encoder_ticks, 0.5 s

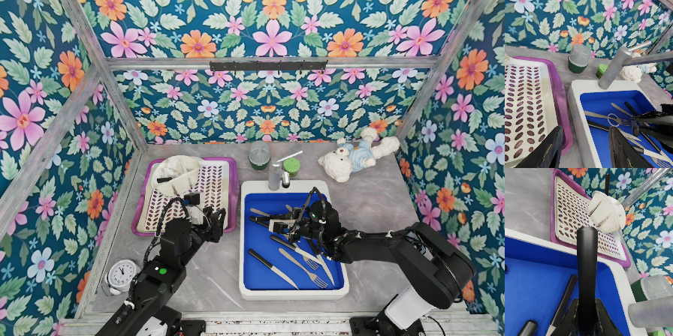R joints 36 94 34 40 -25 -51, 302 2 114, 44 83 -34, 77 -15 62, 16. L joints -23 44 22 7 4 -19, 286 174 200, 86 -43 -28, -34 -88 33, 45. Camera -109 70 892, 63 0 -78, -1 -100 -1
2460,3117,2432,2503,1769,1472,16,1791,2554,2301,2123,2089,1829,45

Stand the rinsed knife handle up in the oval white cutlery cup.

2443,3123,2457,2562,1711,1442,0,1639,2605,2220,2360,2021,1794,46
